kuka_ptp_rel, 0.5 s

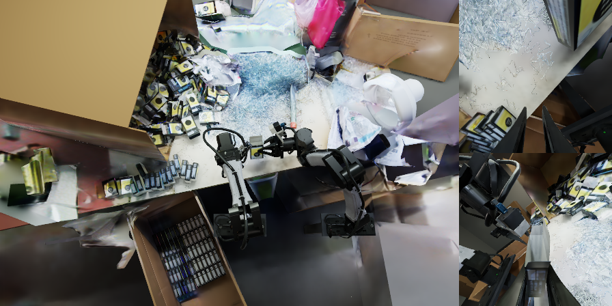R joints 32 130 58 68 -65 35, 316 149 113, -13 99 -2, 79 9 -61, 22. L joints 12 82 56 -60 3 57, 246 275 97, 10 -3 -99, -71 -71 -5, 22. Camera -53 281 1437, 26 0 -97, -1 -100 0

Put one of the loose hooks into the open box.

R: PTP_REL {A1 0.00, A2 -0.58, A3 -0.13, A4 -1.27, A5 0.09, A6 -0.49}
R: GRIP(20.2)
L: PTP_REL {A1 1.22, A2 5.43, A3 -4.43, A4 7.31, A5 -1.82, A6 6.04}
L: GRIP(20.7)
